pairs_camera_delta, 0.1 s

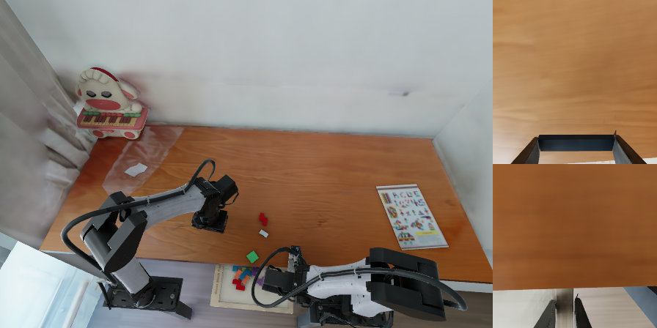R 149 396 864, 4 35 94, 100 6 -6, 14. L -119 217 888, -3 57 82, 98 19 -10, 59. Camera 906, 1 -57 -82

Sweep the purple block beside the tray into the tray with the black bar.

R: position x=+2 y=-1 z=-2 rotation rx=+0.0 ry=-0.9 rz=-0.3 grip=-14 | L: position x=+45 y=-15 z=+11 rotation rx=+1.8 ry=+2.2 rz=+1.2 grip=-14
